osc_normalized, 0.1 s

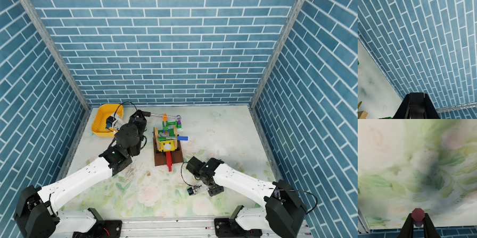R 162 -217 80, 18 -28 -94, 95 31 9, 14. L 378 118 347, 100 1 -5, 5 -35 93, 18. Camera -126 -45 914, 64 -1 -77, -2 -100 0

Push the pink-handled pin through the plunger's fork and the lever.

[0.034, 0.050, 0.048, 0.079, -0.053, 0.054, 1.00, 0.000, 0.000, 0.000, 0.000, 0.000, 0.000, 1.00]
